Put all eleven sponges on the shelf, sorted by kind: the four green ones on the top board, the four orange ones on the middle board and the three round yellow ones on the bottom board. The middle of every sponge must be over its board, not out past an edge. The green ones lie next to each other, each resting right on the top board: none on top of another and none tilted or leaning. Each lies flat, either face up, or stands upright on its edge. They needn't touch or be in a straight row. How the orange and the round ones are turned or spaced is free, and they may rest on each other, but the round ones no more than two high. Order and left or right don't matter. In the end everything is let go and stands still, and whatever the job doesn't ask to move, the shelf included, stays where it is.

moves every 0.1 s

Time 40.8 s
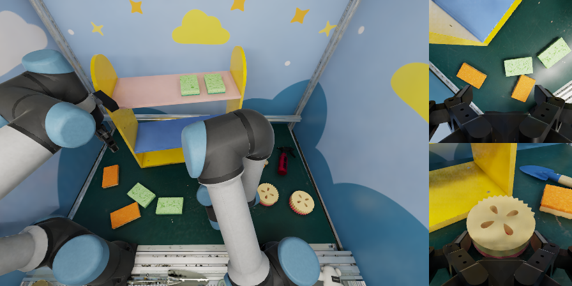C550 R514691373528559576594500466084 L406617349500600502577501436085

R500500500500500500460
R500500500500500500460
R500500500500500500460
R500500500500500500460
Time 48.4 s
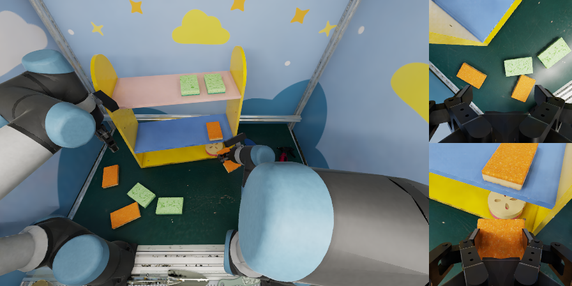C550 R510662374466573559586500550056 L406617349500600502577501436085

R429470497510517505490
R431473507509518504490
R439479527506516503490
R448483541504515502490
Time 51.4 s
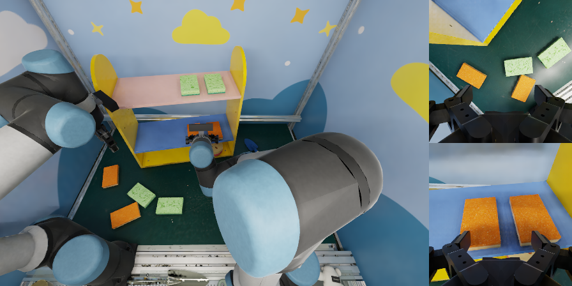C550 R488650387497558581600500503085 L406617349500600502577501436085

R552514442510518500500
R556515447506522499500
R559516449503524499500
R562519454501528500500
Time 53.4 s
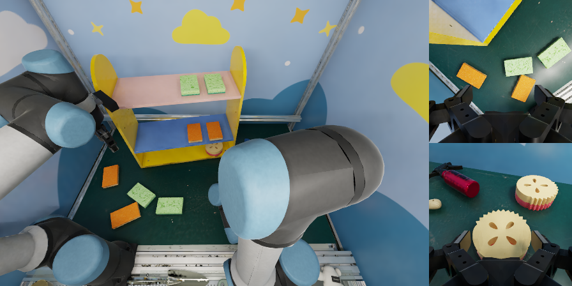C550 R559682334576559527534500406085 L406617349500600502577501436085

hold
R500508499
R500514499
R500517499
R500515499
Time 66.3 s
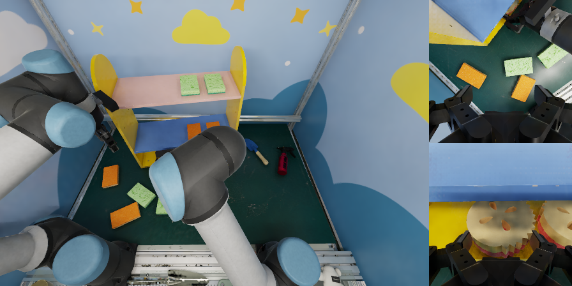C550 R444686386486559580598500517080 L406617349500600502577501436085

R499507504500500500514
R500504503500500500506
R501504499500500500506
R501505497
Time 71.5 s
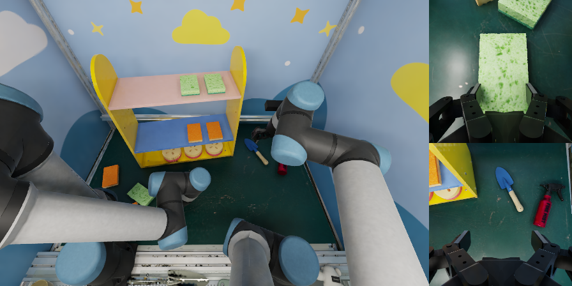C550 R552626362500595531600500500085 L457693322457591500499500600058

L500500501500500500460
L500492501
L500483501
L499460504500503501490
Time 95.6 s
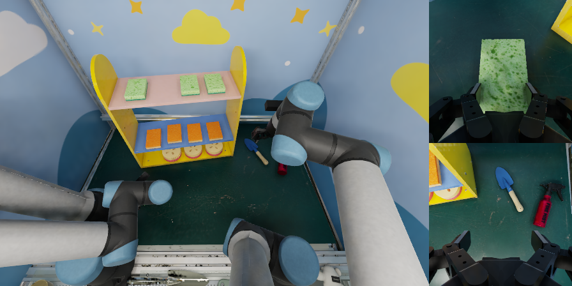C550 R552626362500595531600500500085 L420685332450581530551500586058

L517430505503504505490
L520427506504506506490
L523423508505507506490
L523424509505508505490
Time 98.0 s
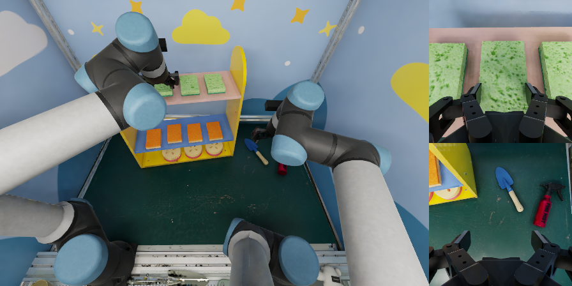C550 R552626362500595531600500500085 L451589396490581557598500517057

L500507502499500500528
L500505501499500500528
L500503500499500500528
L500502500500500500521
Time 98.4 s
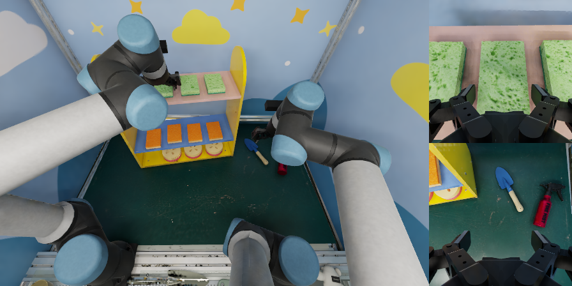C550 R552626362500595531600500500085 L451590397490582556598500517081

L500501500500500500508
hold
hold
hold
L501495494
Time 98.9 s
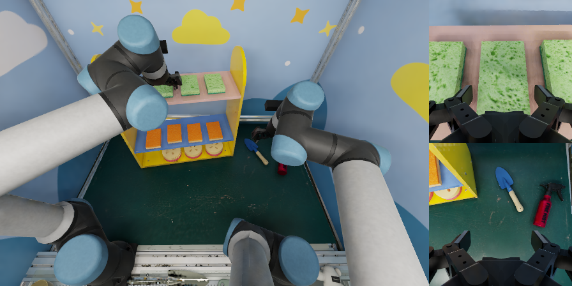C550 R552626362500595531600500500085 L451590397490582556598500517085

L502490488
L506478469
L509471454
L512470438
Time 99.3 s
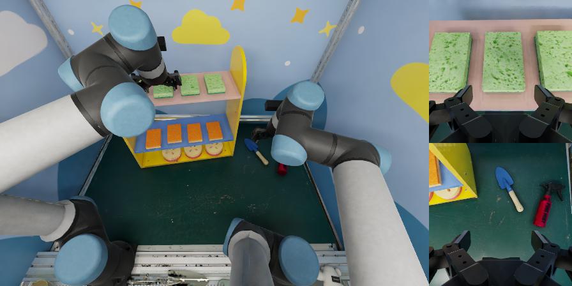C550 R552626362500595531600500500085 L453584385489582556598501518085

L513476434
L512482441
L510485450
L506488467
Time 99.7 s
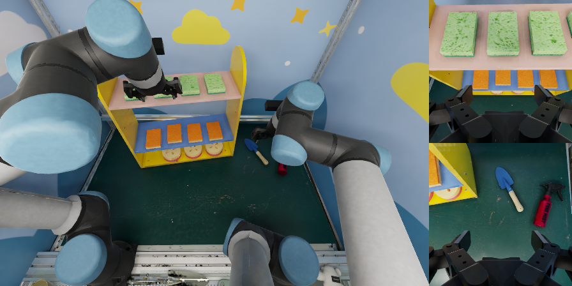C550 R552626362500595531600500500085 L456578364489582556598501518085

L504490478
L502494491
L502497496
L501498500
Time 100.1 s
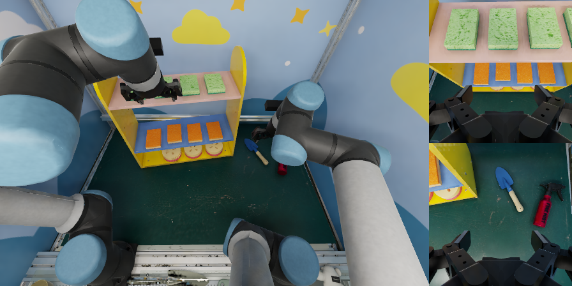C550 R552626362500595531600500500085 L457576361490582556598500518085

L501498500
hold
hold
hold
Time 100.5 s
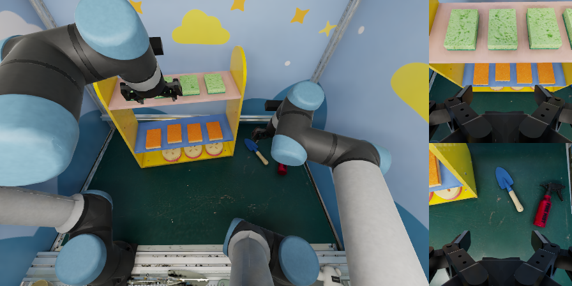C550 R552626362500595531600500500085 L457576361490582556598500518085

hold
hold
hold
hold
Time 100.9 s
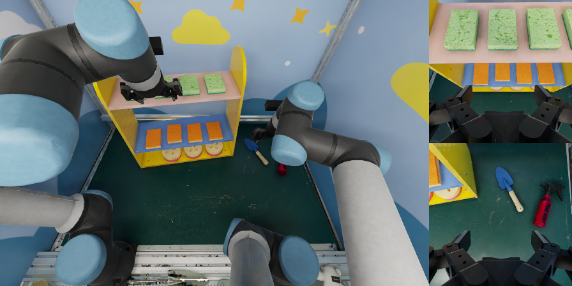C550 R552626362500595531600500500085 L457576361490582556598500518085

hold
hold
hold
hold
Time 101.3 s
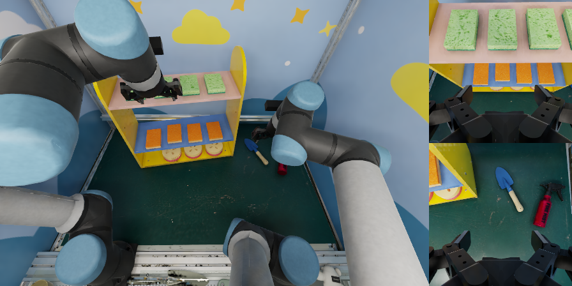C550 R552626362500595531600500500085 L457576361490582556598500517085

done
